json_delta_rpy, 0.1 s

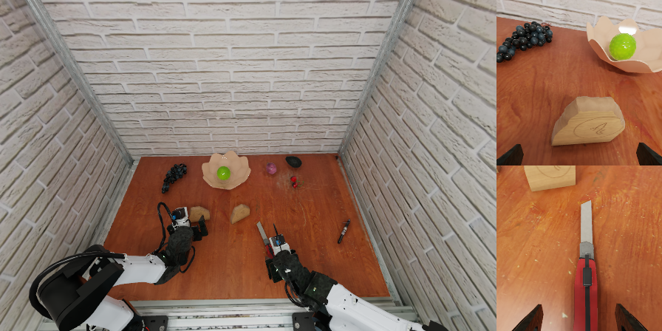R 199 -159 73, 68 28 -68, 35 -94 -4, 61. L 343 162 89, 93 0 -36, 6 -99 15, 91. Camera -74 -63 870, 67 -1 -74, -2 -100 -1

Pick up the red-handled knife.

{"right": {"position": {"x": 0.0, "y": 0.9, "z": 1.0}, "rotation": {"roll": 0.1, "pitch": -0.3, "yaw": 0.2}, "grip": 0.65}, "left": {"position": {"x": 0.8, "y": 5.5, "z": -1.3}, "rotation": {"roll": 0.8, "pitch": 0.6, "yaw": -3.9}, "grip": 1.00}}
